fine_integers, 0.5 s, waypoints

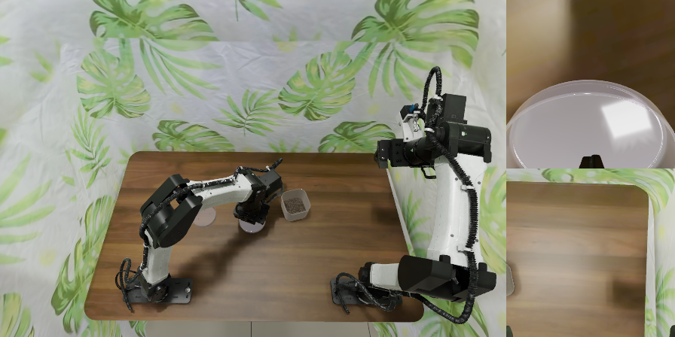R 282 -351 307, 47 2 -88, 3 -100 -1, 94. L 222 31 17, -1 1 -100, -35 -94 0, 1. Camera -143 8 919, 54 2 -84, 1 -100 -2
28230,-35080,30720,-30269,-350,-7630,9400,22224,3058,1721,-30882,5606,229,67

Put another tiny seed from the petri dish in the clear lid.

28226,-35079,30725,-30269,-350,-7631,9400,22309,3472,3527,-30969,5481,267,1700
